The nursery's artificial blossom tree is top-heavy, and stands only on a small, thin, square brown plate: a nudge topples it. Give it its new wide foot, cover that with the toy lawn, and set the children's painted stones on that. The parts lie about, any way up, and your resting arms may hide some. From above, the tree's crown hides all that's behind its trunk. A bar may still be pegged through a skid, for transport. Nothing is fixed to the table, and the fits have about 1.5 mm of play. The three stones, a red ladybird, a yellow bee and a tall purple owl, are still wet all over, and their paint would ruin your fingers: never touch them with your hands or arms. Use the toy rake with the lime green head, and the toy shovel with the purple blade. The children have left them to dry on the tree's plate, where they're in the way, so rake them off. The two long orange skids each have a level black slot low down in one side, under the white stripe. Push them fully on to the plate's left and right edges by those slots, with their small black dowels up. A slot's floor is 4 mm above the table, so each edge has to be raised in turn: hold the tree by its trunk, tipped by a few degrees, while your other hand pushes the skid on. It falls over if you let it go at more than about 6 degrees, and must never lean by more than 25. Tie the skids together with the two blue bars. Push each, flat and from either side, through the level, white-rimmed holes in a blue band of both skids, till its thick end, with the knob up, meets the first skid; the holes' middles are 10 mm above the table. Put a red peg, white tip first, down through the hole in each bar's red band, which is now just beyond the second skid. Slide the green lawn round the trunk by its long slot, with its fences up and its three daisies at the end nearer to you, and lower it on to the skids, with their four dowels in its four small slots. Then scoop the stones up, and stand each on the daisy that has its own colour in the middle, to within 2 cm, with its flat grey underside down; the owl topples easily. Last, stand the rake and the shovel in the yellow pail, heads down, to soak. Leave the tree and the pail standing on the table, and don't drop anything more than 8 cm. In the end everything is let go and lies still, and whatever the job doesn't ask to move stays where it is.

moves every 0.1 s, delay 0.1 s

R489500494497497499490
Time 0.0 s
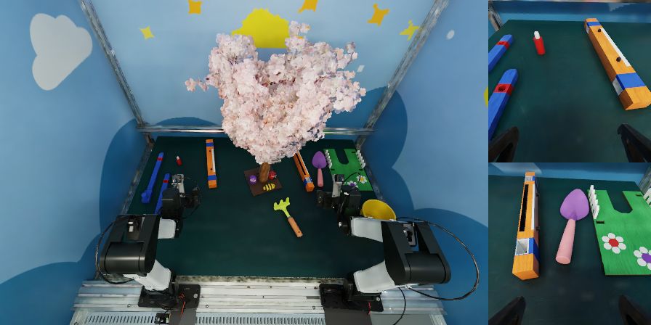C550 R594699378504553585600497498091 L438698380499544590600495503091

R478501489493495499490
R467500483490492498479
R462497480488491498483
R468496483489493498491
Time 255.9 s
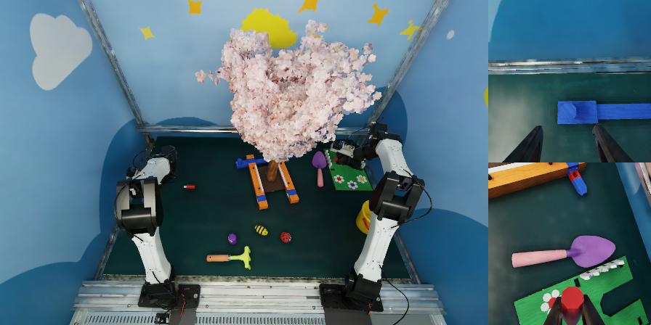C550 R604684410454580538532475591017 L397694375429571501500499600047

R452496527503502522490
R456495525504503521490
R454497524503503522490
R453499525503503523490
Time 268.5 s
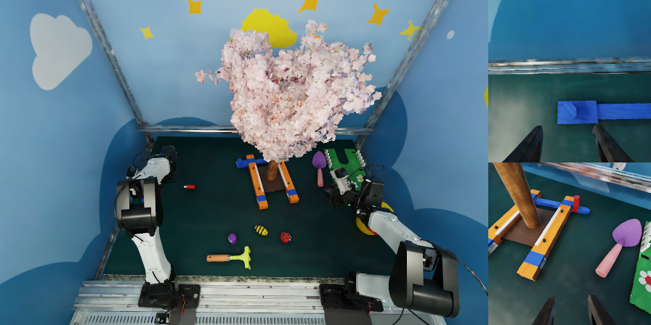C550 R584683371459553574587499549031 L397694375429571501500499600047

R503513472489511498500
R503515476489510499500
R503514478490510499500
R501512478491509499500
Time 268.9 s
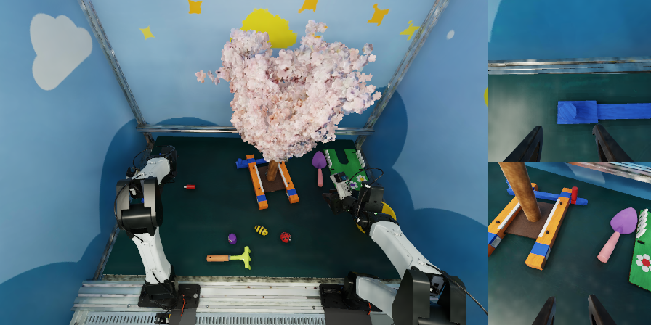C550 R583682365466558574591499542031 L397694375429571501500499600047

R501510479493508499500
R503510481493508499500
R503512482493507499500
R502511483493507499500
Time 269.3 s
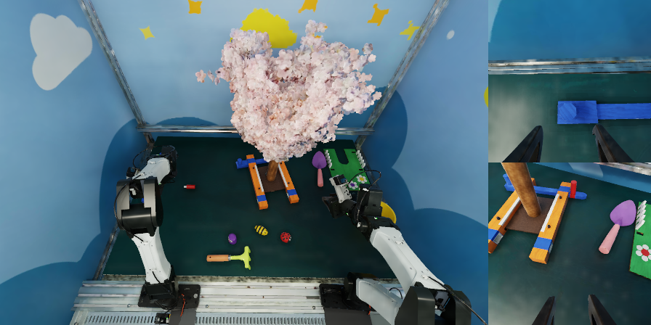C550 R582682361470560574592499539031 L397694375429571501500499600047

R502511483494507499500
R502510486494506499500
R504511489495505500500
R504511491495504500500
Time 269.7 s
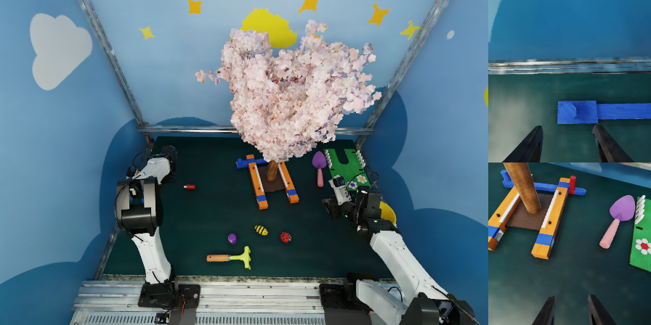C550 R581682358472562574593499536031 L397694375429571501500499600047

R504509492496504500500
R504509493496504500500
R504508493497504500500
R503507494498503500500
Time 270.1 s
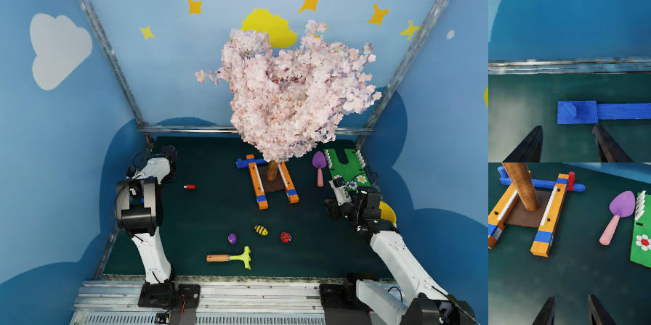C550 R582683358474563573594499535031 L397694375429571501500499600047

R501505496
R500502498
hold
hold
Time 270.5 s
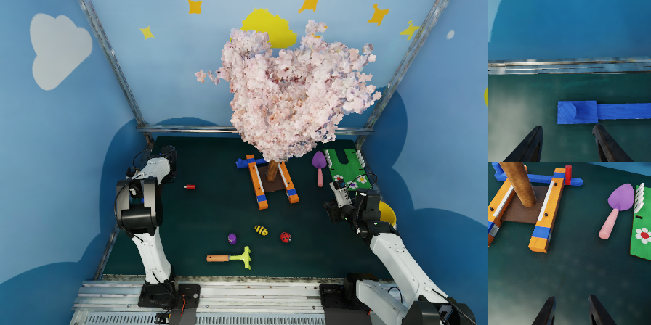C550 R582684356475565572595500532031 L397694375429571501500499600047

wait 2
L497509500
L494517499
L494517499
L492518500
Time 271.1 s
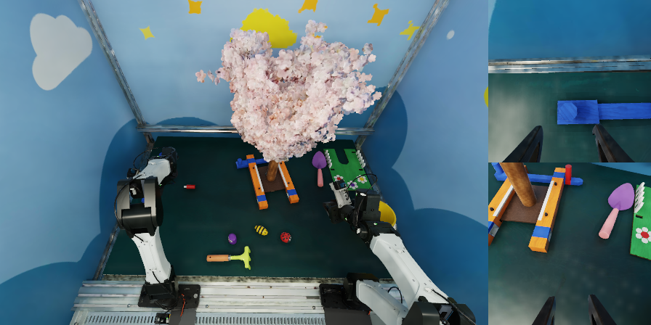C550 R582684356476565572595500532031 L397697375429571501500500600047

L490514503
L489513502
L490511501
L491510501
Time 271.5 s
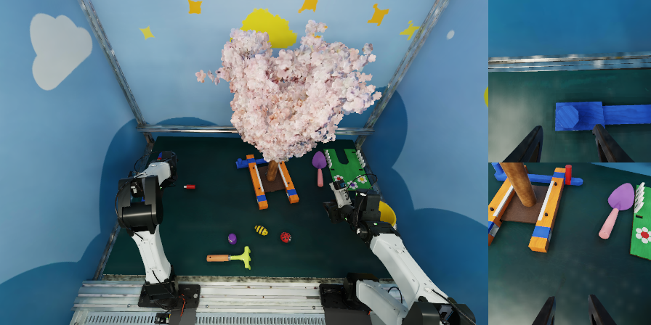C550 R582684356475565572595500532031 L395701375429571501501500600047

L492509501
L491509501
L490510500
L490509500
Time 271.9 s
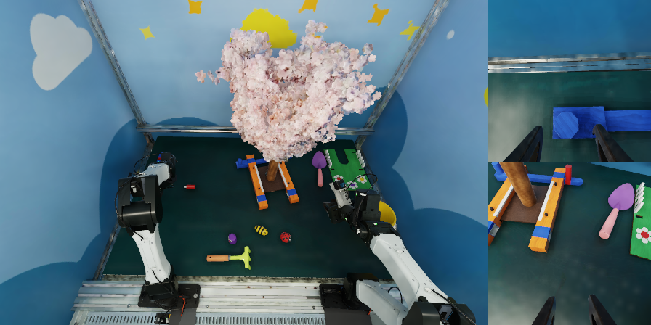C550 R582684356475565572595500532031 L394703376429570501501499600047

L493507500
L495505500
L496504500
L497503499
